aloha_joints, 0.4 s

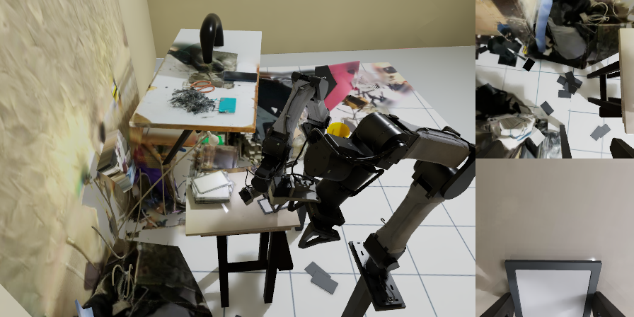R joints 53 127 96 -58 1 36, 252 29 13, 1 0 -100, 29 -96 0, 66. L joints 13 75 99 -84 7 12, 273 355 322, 50 0 -86, 0 -100 -1, 92. Camera 440 771 882, -7 -75 -66, -100 10 0
[0.228, 1.317, 1.734, -1.461, 0.122, 0.203, 1.00, 0.928, 2.217, 1.677, -1.010, 0.018, 0.632, 0.72]

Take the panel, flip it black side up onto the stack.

[0.151, 1.165, 1.504, -1.301, 0.237, -0.004, 1.00, 0.892, 2.029, 1.620, -0.990, -0.094, 0.686, 0.59]
